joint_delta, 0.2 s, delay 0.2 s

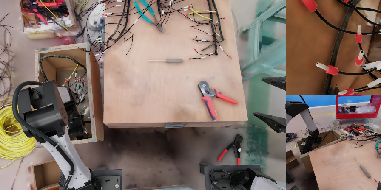R joints -22 76 79 -86 -74 -80, 255 -199 639, 40 88 -27, 91 -41 -1, 91. L joints 19 142 65 -52 -6 -79, 179 353 175, -61 -9 -79, 78 8 -62, 0. Camera 157 137 1096, 23 -7 -97, -3 -100 7

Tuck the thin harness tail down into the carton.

R500500500500500500501 L491591517550545525500
